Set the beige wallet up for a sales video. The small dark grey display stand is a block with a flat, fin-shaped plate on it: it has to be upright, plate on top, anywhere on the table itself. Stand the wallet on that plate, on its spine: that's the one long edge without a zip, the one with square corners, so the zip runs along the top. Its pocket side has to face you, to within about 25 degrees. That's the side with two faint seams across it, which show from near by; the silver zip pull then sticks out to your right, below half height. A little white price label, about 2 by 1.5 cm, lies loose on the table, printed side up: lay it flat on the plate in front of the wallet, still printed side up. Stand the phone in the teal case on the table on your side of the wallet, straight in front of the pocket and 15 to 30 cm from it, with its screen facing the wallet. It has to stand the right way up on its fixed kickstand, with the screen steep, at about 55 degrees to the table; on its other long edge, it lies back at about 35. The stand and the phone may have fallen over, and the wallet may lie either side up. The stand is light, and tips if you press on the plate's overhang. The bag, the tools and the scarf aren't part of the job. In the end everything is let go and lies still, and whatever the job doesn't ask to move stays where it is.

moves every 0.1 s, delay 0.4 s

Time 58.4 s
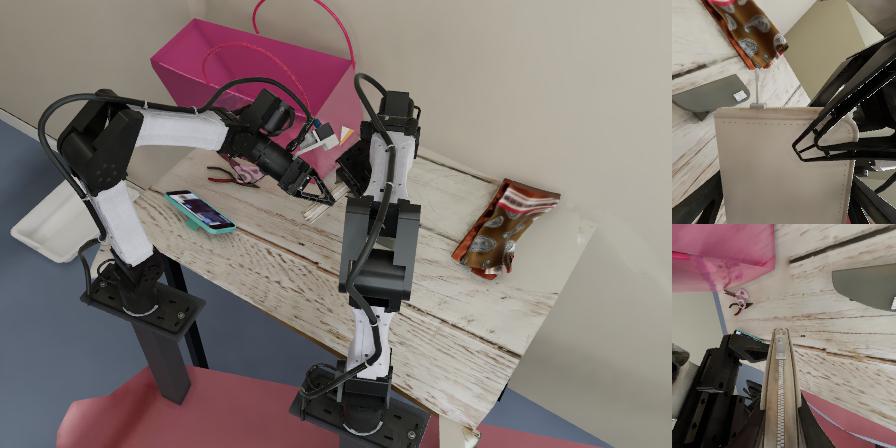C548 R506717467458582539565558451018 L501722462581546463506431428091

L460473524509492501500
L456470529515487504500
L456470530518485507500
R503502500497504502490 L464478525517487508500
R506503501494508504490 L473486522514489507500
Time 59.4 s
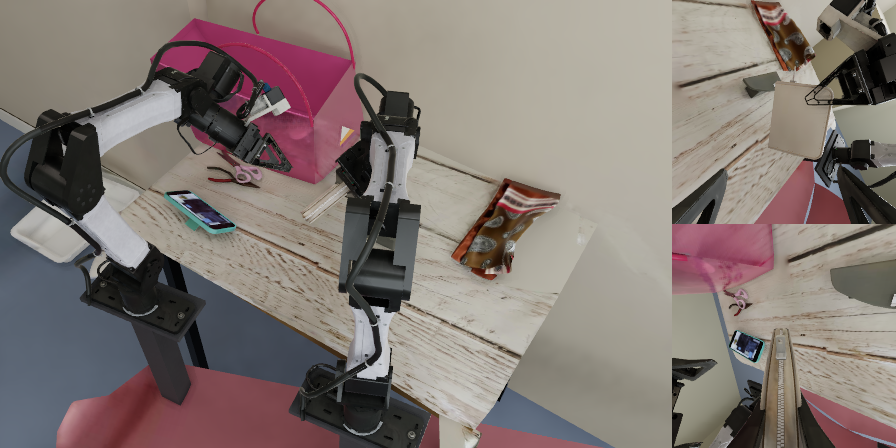C548 R506717466458582538563557447018 L478709473579559484530441425091

R531502510479539516490 L497499503
R531502511479540516490 L497499503
R531503510479541516490 L497498502
R531503510479541516490 L497498502
R530503509479541516490 L497498502
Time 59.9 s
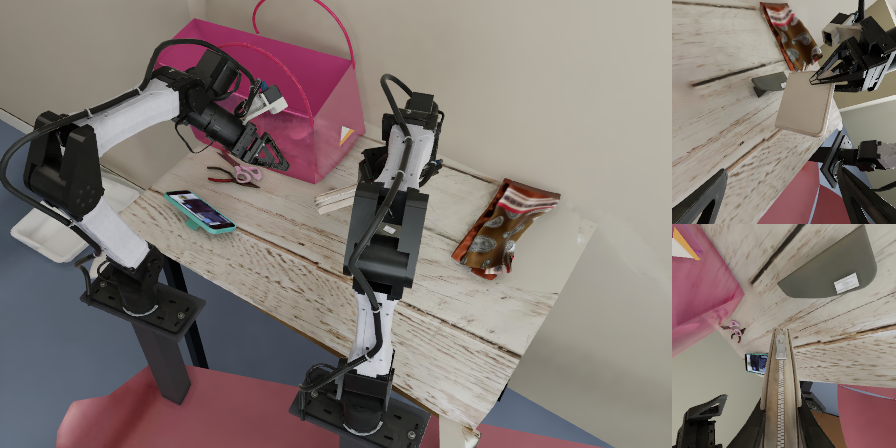C548 R516720466460585534532548418018 L477709474578561487532443424091

R529505509480539516490 L497498502
R527507509481536515490 L497498502
R521513508485529512490 L497498502
R515518507489522509490 L498499502
R509518505494514506490 L499500502
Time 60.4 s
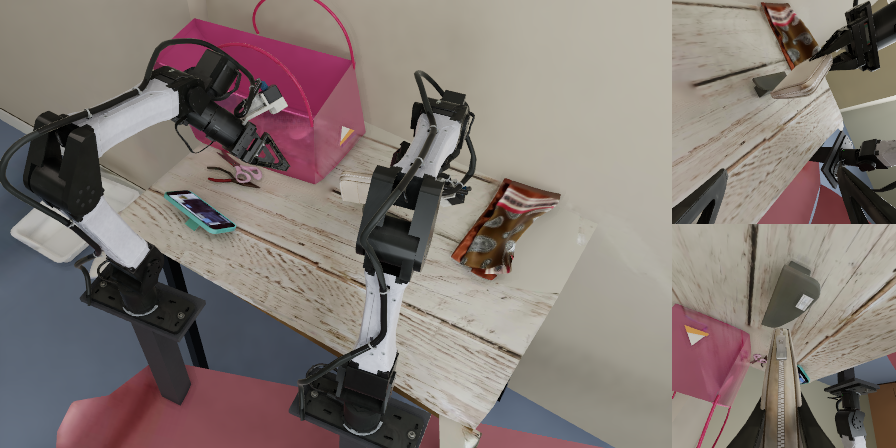C548 R527722469460587529480523405018 L477709474578562488533443424091

R505517503496509505490
R502515499496505504490
R501511499497503503490
R502508499498503503490
R502508499498502503490
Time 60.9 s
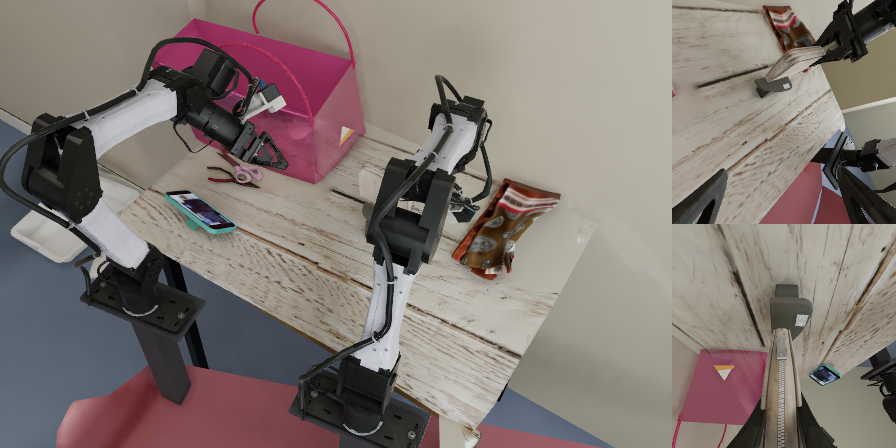C548 R535727471459587527448502415018 L476709474578562489533445424091

R502507499498502503490
R502506500498502502490
R502506500498502502490
R502506500498502502490
R502506500498502502490
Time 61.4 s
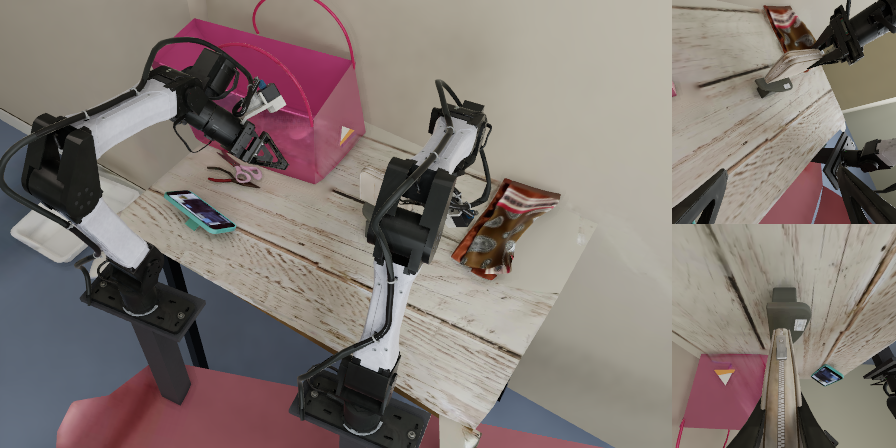C548 R535729471459587527446501416018 L476709474578562490534445424091

R502506500498502502490
R502506500498502502490
R502505500498502502490
R501504500
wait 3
R501504501499500498490
R501507502499499495490
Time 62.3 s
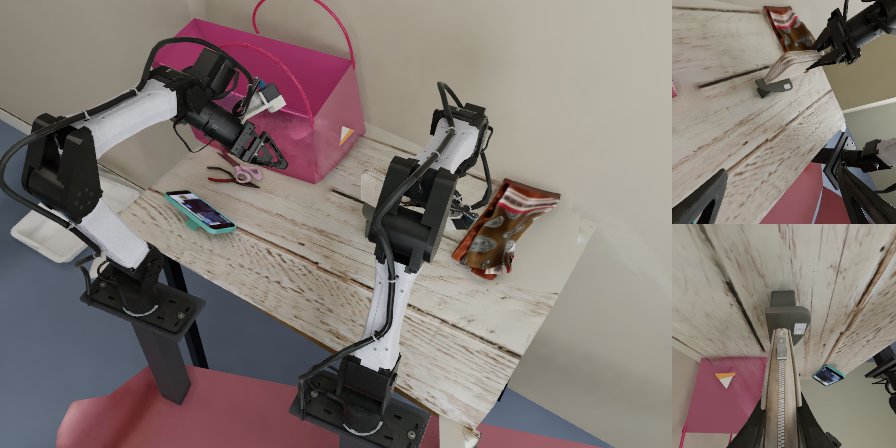C548 R535730471458587526445498417018 L476709475578562490534445423091

R502512501499499494490
R503517499497500494490
R501518497496500495490
R500516498497499495490
R498514498497499496490
R497512498497498497490
R497510498497498498490
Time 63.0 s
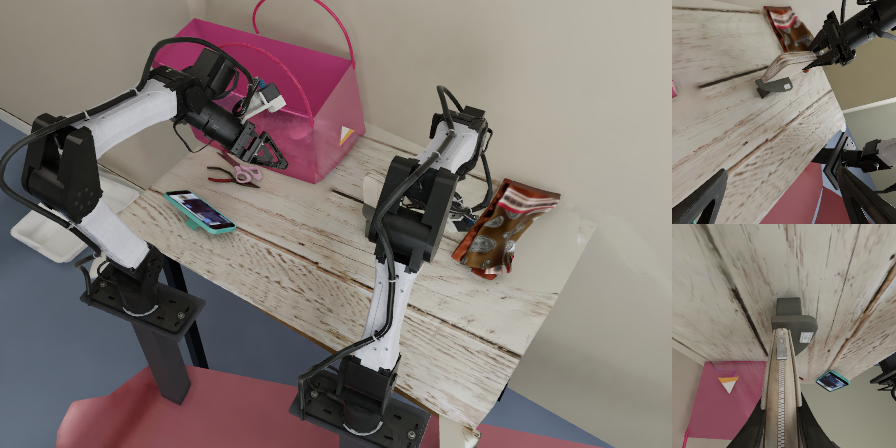C548 R537733471461588527444500417018 L476709475578562490534445423091

R497509498498498498490
R497508497498498498490
R497508497498498498490
R498505498498499499490
R499504498499500500490
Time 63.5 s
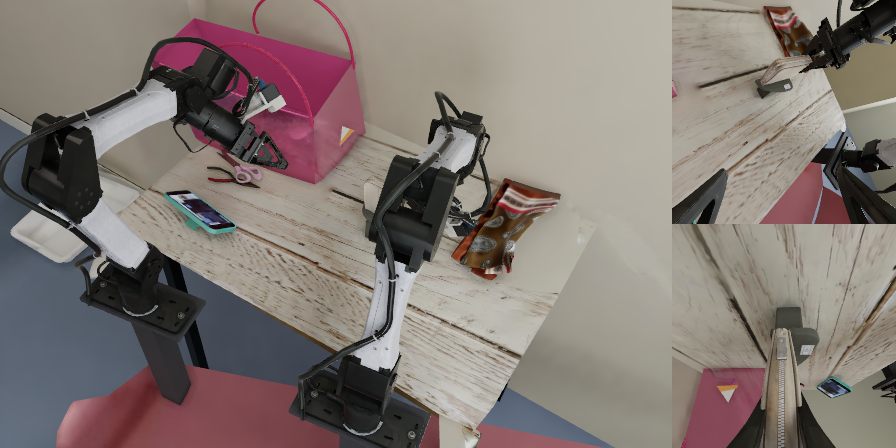C548 R537737471462589526443500418018 L476709475578562490534445423091

R499504498
R499504498
R499504498
R499504498
R499504498
R499504498
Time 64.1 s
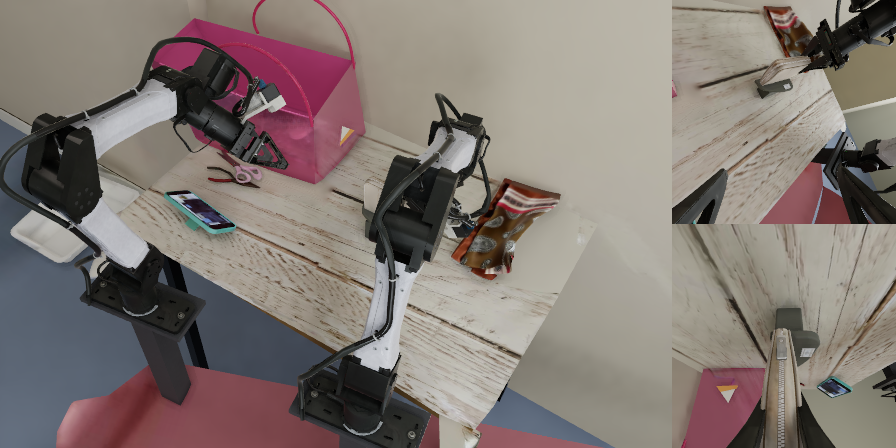C548 R537737471462589527443500418018 L476709475578562490534445423091

R499504498
R499503498
R499503498
R499503498
R499503498
R499503498
R499503498
R499503498498499499540 L491505499496496499500
R499503498498499499540 L482509499493491498500
R500499499499499499540 L461519497486482495493
R502495499500499499529 L448523494480475492493
R506484496500499498520 L438527493476469490486
R511473494500499498506 L437528490473468488486
R518460495503499497500 L436529490473467487486
